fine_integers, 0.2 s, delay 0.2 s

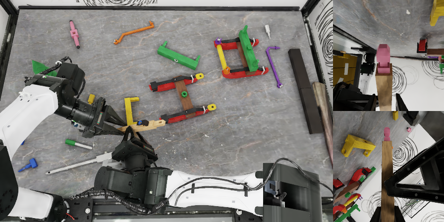R 201 85 157, 89 19 -42, 21 65 73, 16. L 216 116 138, -21 -82 -54, 98 -19 -10, 24. Camera -7 5 853, 36 -2 -93, -1 -100 2
20072,8459,15715,7387,19424,7239,1553,21643,11608,13807,17842,15436,-10698,2368

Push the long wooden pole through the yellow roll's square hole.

20076,8457,15722,7390,19405,7235,0,21602,11602,13820,17842,15436,-10698,632
